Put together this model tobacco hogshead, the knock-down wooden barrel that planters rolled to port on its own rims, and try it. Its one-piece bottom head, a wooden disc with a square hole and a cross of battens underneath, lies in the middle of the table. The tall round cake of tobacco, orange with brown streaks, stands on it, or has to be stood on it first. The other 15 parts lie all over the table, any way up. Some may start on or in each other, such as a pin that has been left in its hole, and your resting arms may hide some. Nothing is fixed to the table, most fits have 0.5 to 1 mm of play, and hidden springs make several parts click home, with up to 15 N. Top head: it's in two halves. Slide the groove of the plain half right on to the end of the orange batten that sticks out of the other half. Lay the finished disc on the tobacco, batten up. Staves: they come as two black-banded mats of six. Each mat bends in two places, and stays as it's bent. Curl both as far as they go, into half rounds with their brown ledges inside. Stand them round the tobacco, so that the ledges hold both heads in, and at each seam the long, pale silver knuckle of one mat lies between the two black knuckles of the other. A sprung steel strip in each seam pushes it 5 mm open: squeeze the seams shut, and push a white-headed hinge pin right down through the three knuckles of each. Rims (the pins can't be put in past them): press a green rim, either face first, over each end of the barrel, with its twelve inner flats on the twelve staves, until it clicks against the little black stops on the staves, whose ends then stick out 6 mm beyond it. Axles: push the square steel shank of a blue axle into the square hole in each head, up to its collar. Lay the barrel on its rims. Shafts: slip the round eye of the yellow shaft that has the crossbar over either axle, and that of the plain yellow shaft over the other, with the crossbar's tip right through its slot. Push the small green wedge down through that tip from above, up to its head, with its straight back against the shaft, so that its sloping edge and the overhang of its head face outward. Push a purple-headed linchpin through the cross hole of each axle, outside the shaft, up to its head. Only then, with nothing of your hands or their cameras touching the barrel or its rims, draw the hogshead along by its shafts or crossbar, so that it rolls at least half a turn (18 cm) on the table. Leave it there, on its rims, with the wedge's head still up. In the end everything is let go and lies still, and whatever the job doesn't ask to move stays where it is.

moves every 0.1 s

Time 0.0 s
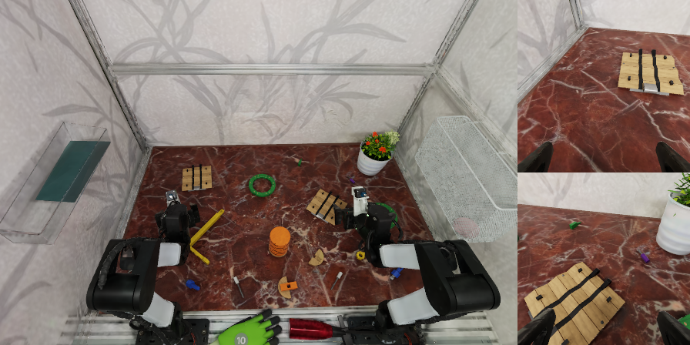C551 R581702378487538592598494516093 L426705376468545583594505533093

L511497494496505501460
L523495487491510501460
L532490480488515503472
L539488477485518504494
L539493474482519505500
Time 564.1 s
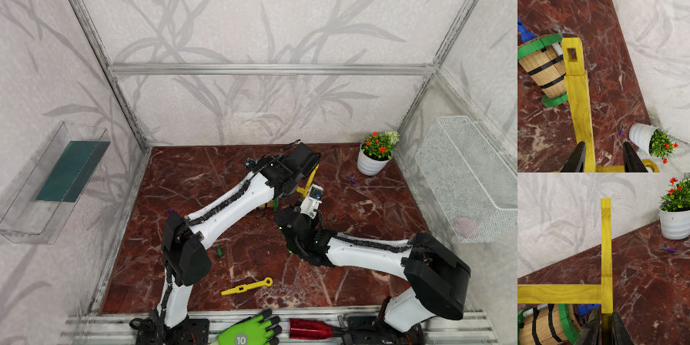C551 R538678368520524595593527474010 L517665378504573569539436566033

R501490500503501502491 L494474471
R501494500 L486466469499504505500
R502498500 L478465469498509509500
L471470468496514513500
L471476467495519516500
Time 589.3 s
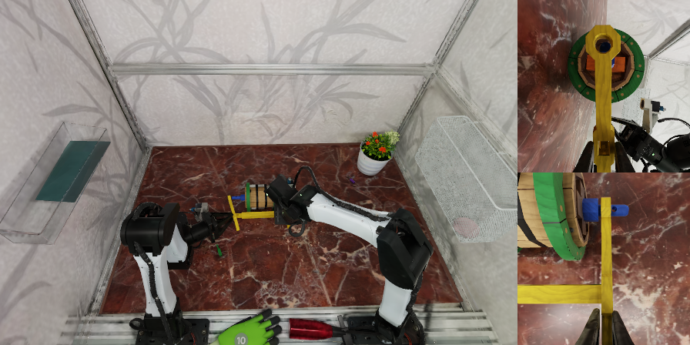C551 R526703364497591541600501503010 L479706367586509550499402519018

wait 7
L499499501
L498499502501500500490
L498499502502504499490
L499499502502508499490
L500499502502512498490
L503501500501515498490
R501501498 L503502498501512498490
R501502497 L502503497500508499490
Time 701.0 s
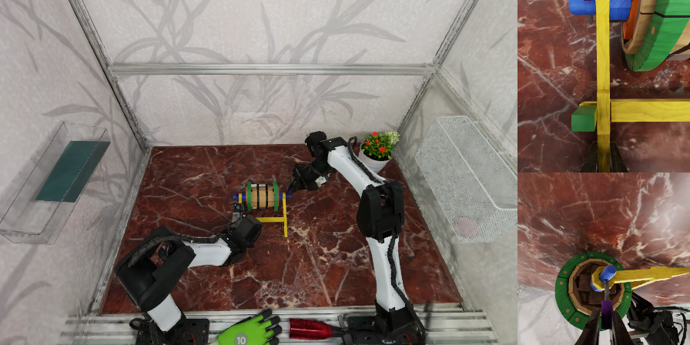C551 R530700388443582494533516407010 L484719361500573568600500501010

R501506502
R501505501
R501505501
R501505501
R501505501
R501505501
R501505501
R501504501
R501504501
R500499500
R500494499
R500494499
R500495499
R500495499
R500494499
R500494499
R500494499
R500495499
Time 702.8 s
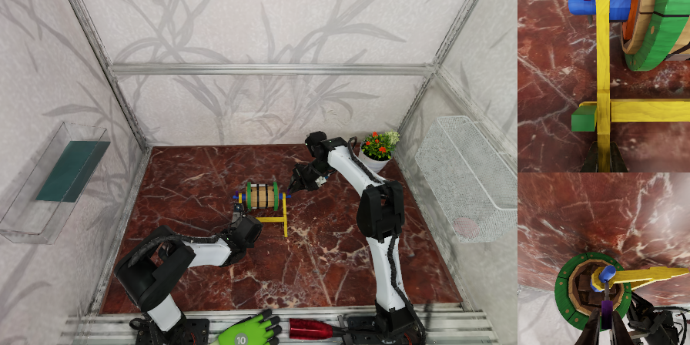C551 R530700388443582494533516407010 L484719361500573568600500501010

R500495500
R500497500
R499498500
hold
hold
R502499502
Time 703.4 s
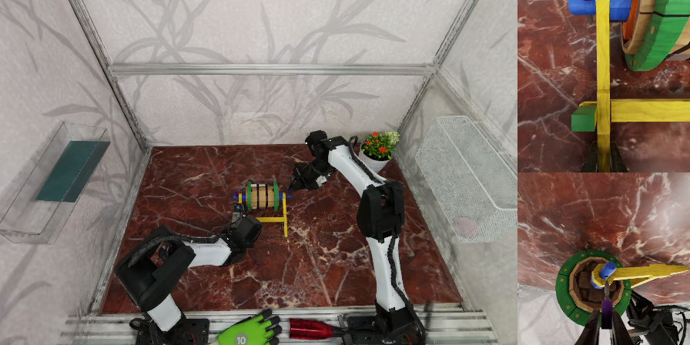C551 R530699388443582494533516407010 L484719361500573568600500501010

R505499504
R505499504
R505503502
R504506501
R504507501
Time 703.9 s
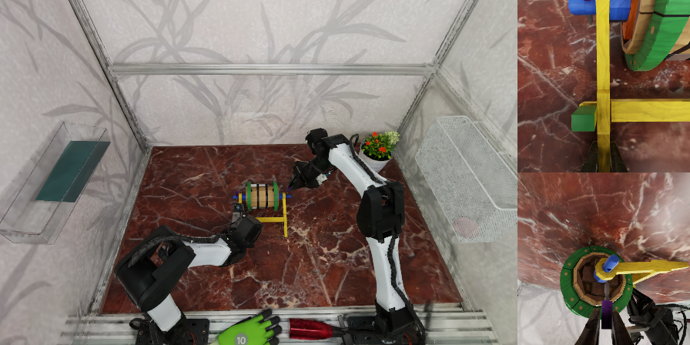C551 R530697388443582494533517407010 L484719361500573568600500501010

R504507501
R504507502
R503507502
R503506502
R502503501
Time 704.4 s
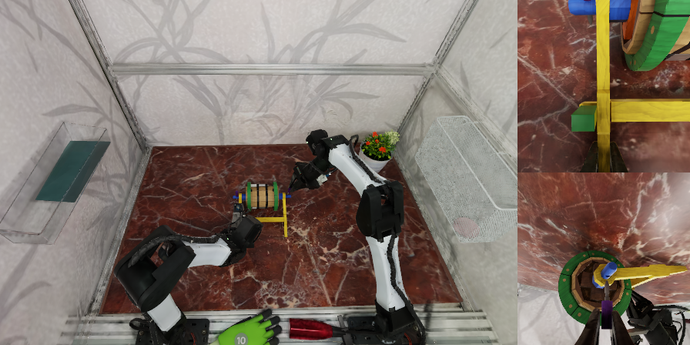C551 R531699389443582494533516407010 L484719361500573568600500501010

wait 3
R498499498
R496499497
R496499497
R496499497
R497499497
R498499497
R498499497
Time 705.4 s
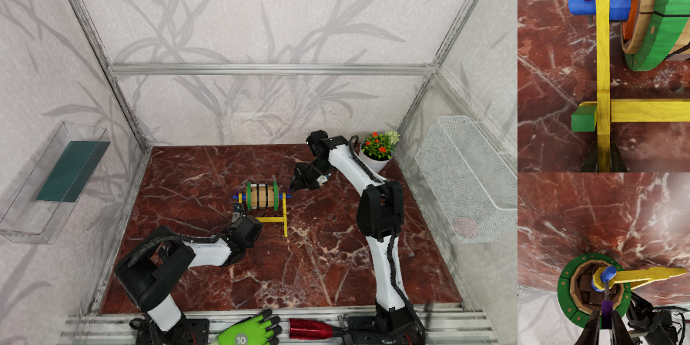C551 R531700389443582493533515407010 L484719361500573568600500501010

R498497498
R498494499
R498495499
R498495499
R498495499
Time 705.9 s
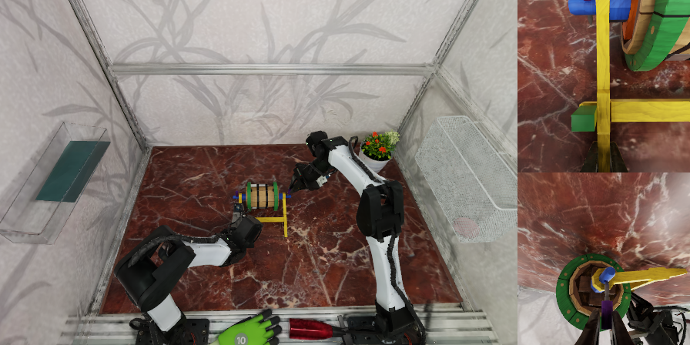C551 R531700388443582493533515407010 L484719361500573568600500501010

R499495499
R500496500
R501498500
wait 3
R503500501
R505500502
R505500502
R503500501
R503500501
R503500501
R503500501
R503500501
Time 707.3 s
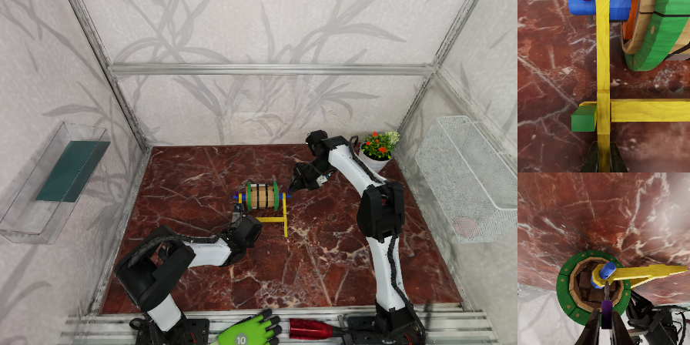C551 R530699388443582494533516407010 L484719361500573568600500501010

R503500501
R502500502
R502500502
R500500502
hold
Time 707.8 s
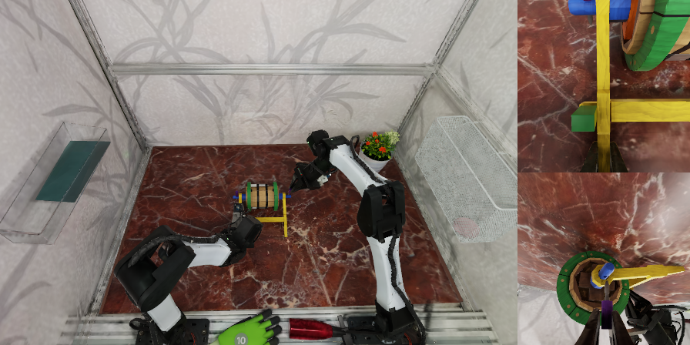C551 R531699388443582494533516407010 L484719361500573568600500501010

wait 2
R499502500
R499502500
R499502500
R499502500
R500503500
R500503499
R500503499
R500503499
R500503499
R500503499
R500503499
R500503500
R498504499
R497506498
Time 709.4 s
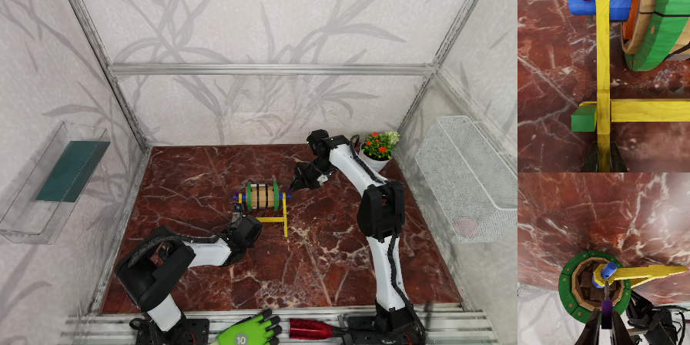C551 R531699389443582494533516407010 L484719361500573568600500501010

R497504498
R497504498
R498503499
R499502499
R498502499
R498502499
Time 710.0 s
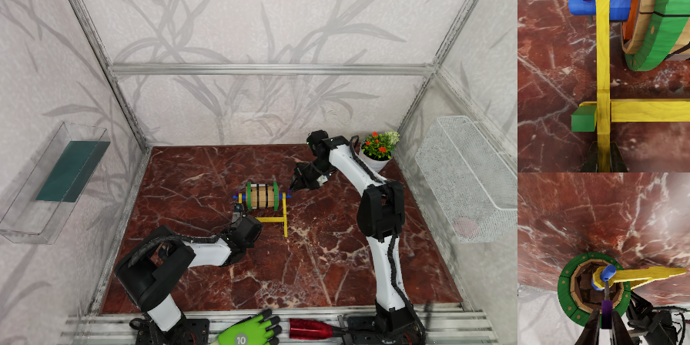C551 R531700388443582494533516407010 L484719361500573568600500501010

R499501499
hold
R498498499
R499498499
R499498499
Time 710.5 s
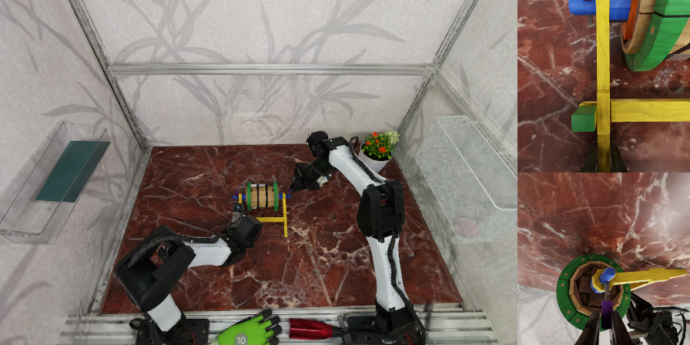C551 R531700388443582494533516407010 L484719361500573568600500501010

R499498499
R499498499
R499498499
R499498499
R499498499
R499498499
R499498500
R500498500
R501498500
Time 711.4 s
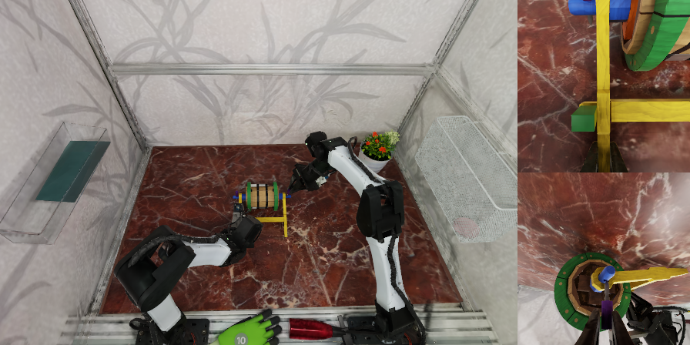C551 R530700388443582493534516407010 L484719361500573568600500501010

R503498501
R503498502
R503498502
R503498501
R502498501
R504498502
R506497504
R506497504
R506498506
R505501506
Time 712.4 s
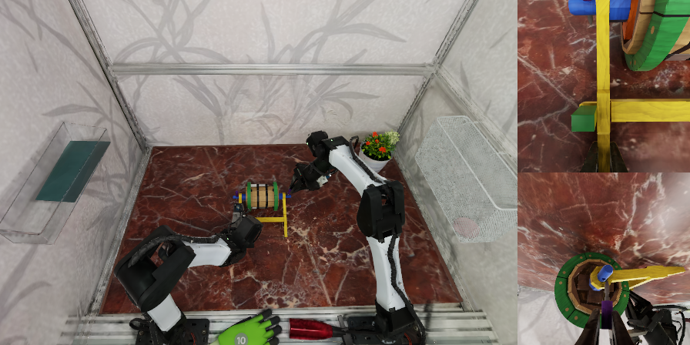C551 R531700388443582493533515407010 L484719361500573568600500501010

R501503504
R498504504
R498504504
R499504504
R499504504
R499504504
R499504503
R499504503
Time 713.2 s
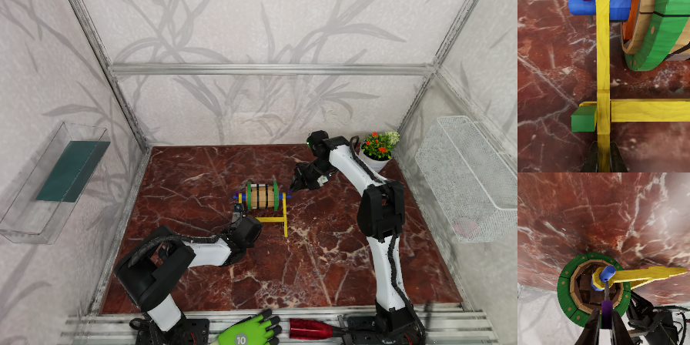C551 R531700388443582494533516407010 L484719361500573568600500501010

R500504502
R500504501
R500504501
R500504500
R500504500
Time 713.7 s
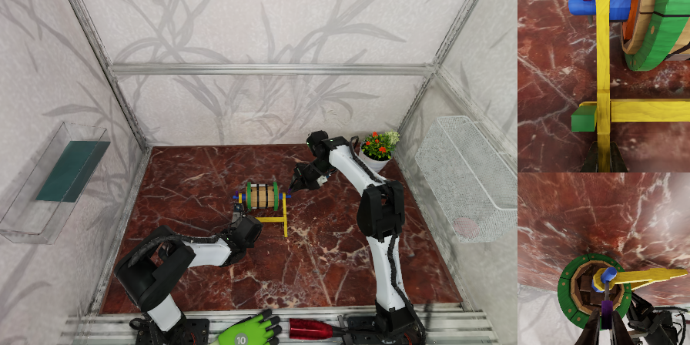C551 R531700389443582494533516407010 L484719361500573568600500501010

R500502500
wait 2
R500498500
R501495499
R501495499
R501496498
R501496497
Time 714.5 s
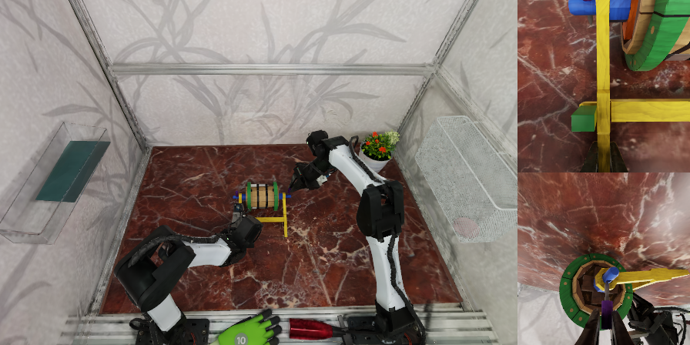C551 R531700389443582494533517407010 L484719361500573568600500501010

R501497497
R501497497
R501497497
R501497498
R500497499
R500497500
R500498500
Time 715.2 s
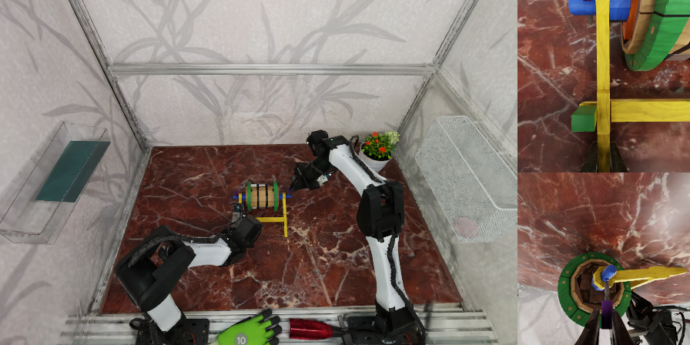C551 R531699389443582493533516407010 L484719361500573568600500501010

hold
hold
R498499499
R497498499
R498498499
hold
hold
hold
R499498500
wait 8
R498499499
R497499498
R498499498
R499499498
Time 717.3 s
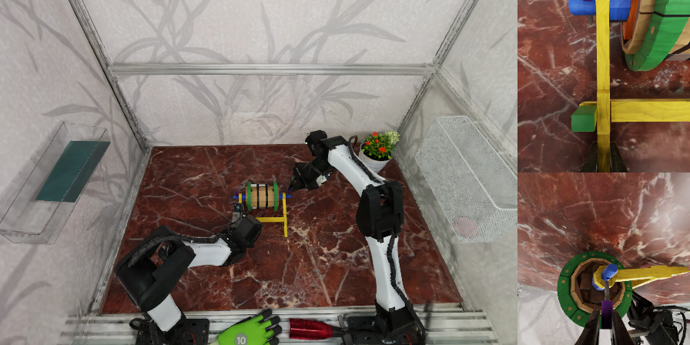C551 R530700389443582494533516407010 L484719361500573568600500501010

R500499498
R501499499
R501498499
R501498499
hold
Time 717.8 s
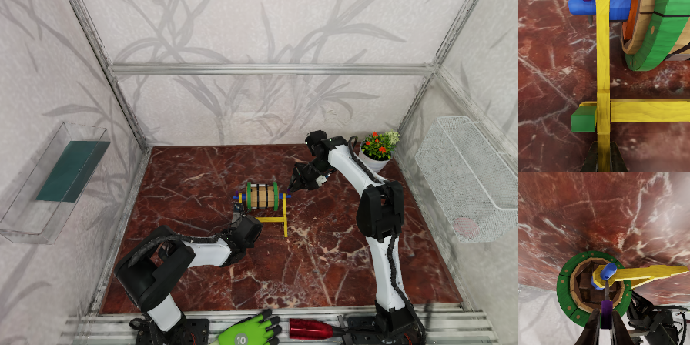C551 R530699388443582494533516407010 L484719361500573568600500501010

hold
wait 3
R500503501
R500505501
R499507501
R499508501
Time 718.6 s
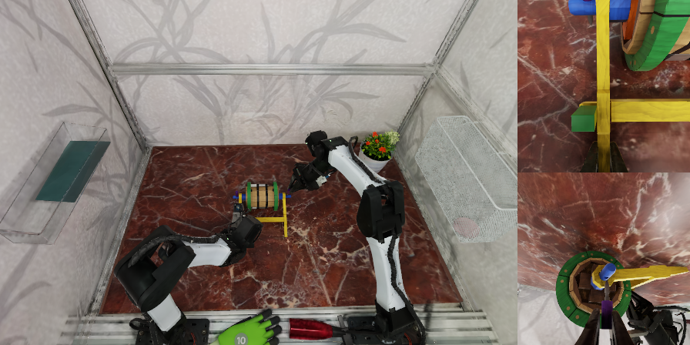C551 R530700388443582494533516407010 L484719361500573568600500501010

R500508502
R502508503
R502507503
R502506502
R502506502
R502506502
R501506502
R501506501
R501506501
R501506501
R501506501
R500506501
R500506501
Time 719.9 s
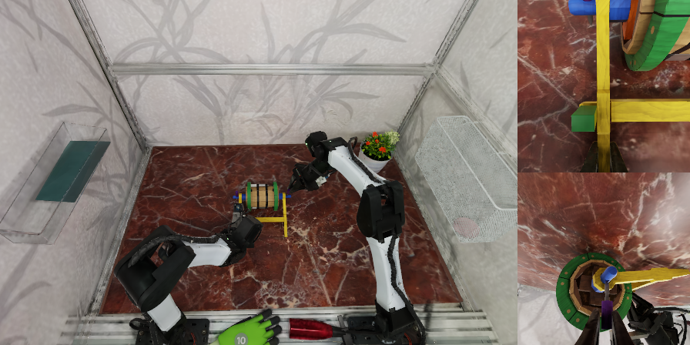C551 R530701388443582494533517407010 L484719361500573568600500501010

R500505501
R500504501
R500501501
hold
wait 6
R500502501499501500500
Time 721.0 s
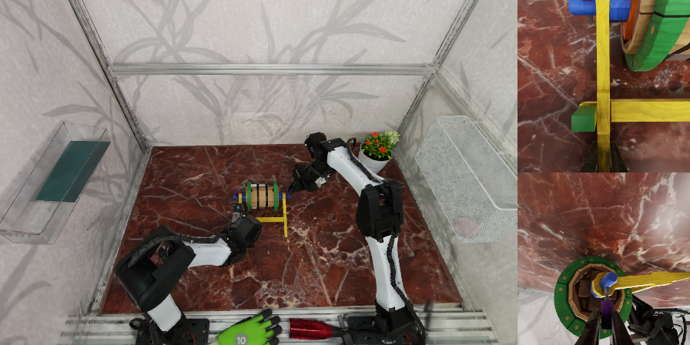C551 R530702389443582494533516407010 L484719361500573568600500501010

R500506501498500500500
R500509501496500500500
R500511501495500500500
R502514500496500499500
R504516499497500498500
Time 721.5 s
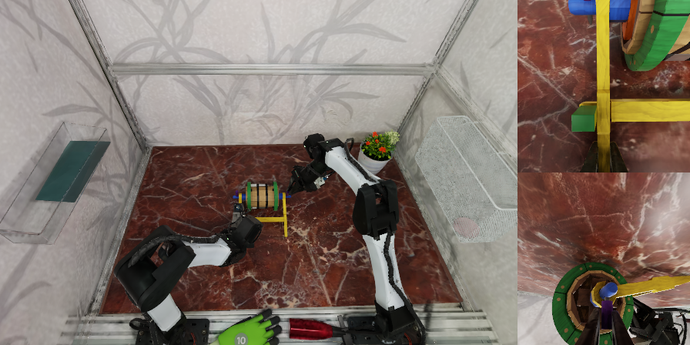C551 R530705389443582491534512407010 L484719361500573568600500501010

R506516498498500496500
R509517498498500495500
R511521497497501493500
R513525497496501492500
R514529497496501491500
R516533496495501490500
R518537496495501488500
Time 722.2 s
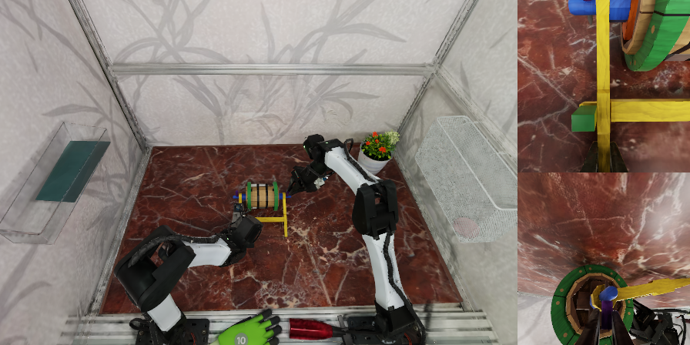C551 R530706389444582490534512407010 L484719362500573568600499501010

R519541495494501487500
R521545494494501485500
R523549494493501484500
R525554494493501482500
R527558493492501481500
R529562492492501480500 L499502499
R530566492492501478500 L499501499
R531566492492501478500
R530566492492501478500
R530566492492501478500 L499502499
R530566492492501478500 L499501499
R530566492492501478500 L499501499
R530566492492501478500 L499501499
R530566492492501478500
R530565492492501478500 L499501499
R530565492492501478500 L499502499
R530565492492501478500
R530566492492501478500 L499501499
R530565492492501478500
R530565492492501478500 L499502499
R500500500500500500500
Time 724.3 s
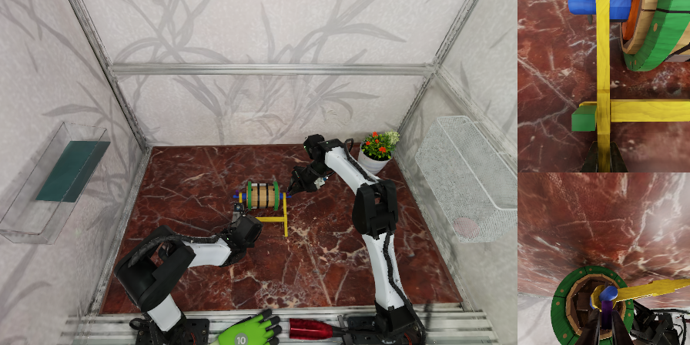C551 R530706390443582490534512407010 L484719362500573568600499501010

hold
R501503500
R503505501
R503505501
R503505501
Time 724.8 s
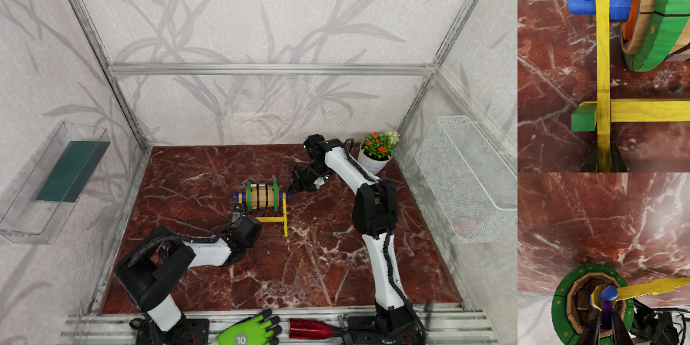C551 R530706389443581490534512407010 L484719361500573568600500501010

R503505501500500497517
R503505501500500497517
R502504500500500498511
hold
R499496499
